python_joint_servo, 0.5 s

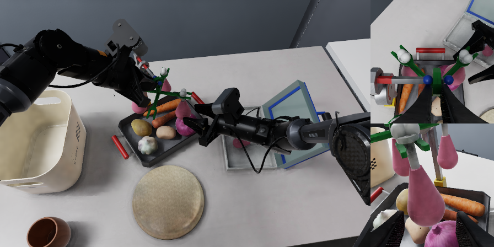R joints 13 116 -46 -56 -59 33, 409 -102 117, 57 77 -29, 75 -63 -20, 51. L joints -33 116 -106 -34 54 51, 435 -1 227, 31 -63 -71, -89 -45 1, 8. Camera 60 -30 639, 53 -7 -85, -14 -99 0
right.servo_j([0.223, 2.023, -0.801, -0.972, -1.026, 0.585])
right.gripper.move(0.051)
left.servo_j([-0.575, 2.031, -1.846, -0.585, 0.945, 0.885])
left.gripper.move(0.008)

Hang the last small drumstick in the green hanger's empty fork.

right.servo_j([0.272, 1.841, -0.672, -0.822, -0.781, 0.885])
right.gripper.move(0.052)
left.gripper.move(0.000)
